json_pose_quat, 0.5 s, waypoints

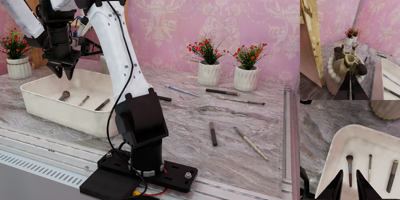R 267 112 88, 30 23 -93, 24 -96 -16, 31. L 468 96 132, 42 -89 -16, -84 -45 30, 4. Camera -438 -509 378, 84 38 -39, 41 -91 0
{"right": {"position": [0.267, 0.112, 0.088], "rotation": [0.098, -0.976, -0.107, -0.165], "gripper": 0.031}, "left": {"position": [0.468, 0.096, 0.132], "rotation": [0.428, 0.697, -0.306, 0.487], "gripper": 0.004}}

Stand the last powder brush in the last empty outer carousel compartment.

{"right": {"position": [0.256, 0.118, 0.053], "rotation": [0.050, -0.983, -0.096, -0.146], "gripper": 0.030}, "left": {"position": [0.466, 0.096, 0.117], "rotation": [0.433, 0.714, -0.296, 0.464], "gripper": 0.005}}
